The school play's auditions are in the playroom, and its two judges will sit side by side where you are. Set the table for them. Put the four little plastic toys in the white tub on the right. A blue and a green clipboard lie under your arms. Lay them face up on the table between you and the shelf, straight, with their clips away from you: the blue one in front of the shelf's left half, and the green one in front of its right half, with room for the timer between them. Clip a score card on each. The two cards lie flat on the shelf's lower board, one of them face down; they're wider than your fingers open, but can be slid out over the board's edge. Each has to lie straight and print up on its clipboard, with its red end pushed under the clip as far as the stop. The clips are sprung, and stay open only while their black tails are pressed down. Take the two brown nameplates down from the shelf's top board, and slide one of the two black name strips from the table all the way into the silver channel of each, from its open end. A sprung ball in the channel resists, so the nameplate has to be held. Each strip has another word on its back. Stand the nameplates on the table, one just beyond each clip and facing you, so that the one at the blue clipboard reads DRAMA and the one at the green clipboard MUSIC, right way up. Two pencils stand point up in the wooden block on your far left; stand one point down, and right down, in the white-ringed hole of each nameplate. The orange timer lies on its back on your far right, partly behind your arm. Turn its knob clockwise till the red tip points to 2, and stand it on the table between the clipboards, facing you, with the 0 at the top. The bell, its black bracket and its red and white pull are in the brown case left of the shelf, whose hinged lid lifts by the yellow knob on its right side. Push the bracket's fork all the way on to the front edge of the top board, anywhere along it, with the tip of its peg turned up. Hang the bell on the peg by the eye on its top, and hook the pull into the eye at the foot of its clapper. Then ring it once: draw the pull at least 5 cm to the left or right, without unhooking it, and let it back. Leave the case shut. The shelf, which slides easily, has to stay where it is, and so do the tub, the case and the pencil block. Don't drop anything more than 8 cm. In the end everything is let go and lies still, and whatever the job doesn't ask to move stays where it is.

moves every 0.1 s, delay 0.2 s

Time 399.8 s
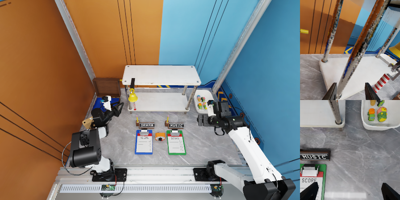C548 R590665356500582558600499501092 L452664391552501585579462452041

L480503541481482478500
L481504541481481478500
L482504540481481478500
L483504539481481478500
L483505539482481478500
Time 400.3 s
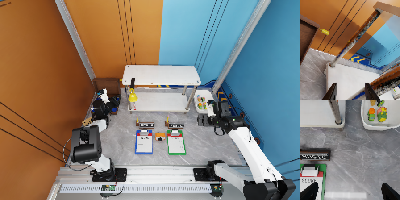C548 R590665356500582558600499501092 L446660405534509593573434480041

L485507538481481478500
L487509537481481478500
L489510536481481478500
L490511535481481479500
L492513534481481479500
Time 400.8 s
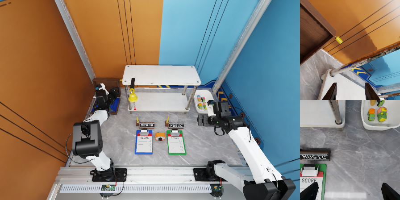C548 R590665356500582558600499501092 L442658417521519596558419504041

L494514532481481479500
L496515531481481479500
L497516530480481479500
L499517529480481479500
L501520527480481479500
